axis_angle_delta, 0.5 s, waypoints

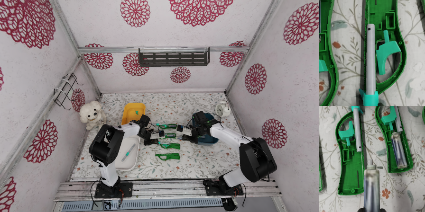R 269 -107 81, 10 56 -82, 98 -18 0, 14. L 273 65 18, -7 -61 -79, -99 10 2, 12. Camera -121 56 880, 64 -1 -77, -2 -100 0

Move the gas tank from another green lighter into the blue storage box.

right position: 2.9 -5.0 3.0; rotation: -0.17 0.20 -0.96 19.1; gripper: 0.0
left position: 0.0 0.0 0.0; rotation: 0.42 -0.85 0.31 0.6; gripper: 2.7
